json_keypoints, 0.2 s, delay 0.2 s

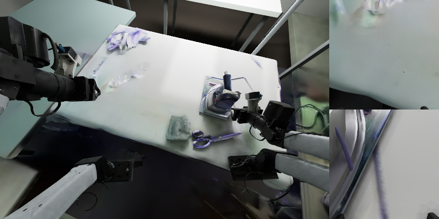R 261 -328 14, 73 5 -68, 5 -100 -1, 78. L 258 329 214, 41 0 -91, 1 -100 0, 70. Camera 38 78 562, 39 -3 -92, -4 -100 2
{"right": {"points": [173.3, -333.9, 95.0, 258.7, -279.4, 14.1, 264.0, -377.4, 13.3]}, "left": {"points": [208.9, 328.9, 324.0, 258.0, 283.8, 214.5, 257.6, 374.2, 214.4]}}

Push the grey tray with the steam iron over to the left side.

{"right": {"points": [163.3, -303.0, 93.5, 245.8, -241.5, 14.1, 253.9, -340.9, 8.3]}, "left": {"points": [209.1, 328.9, 324.2, 258.2, 283.9, 214.6, 257.8, 374.2, 214.5]}}
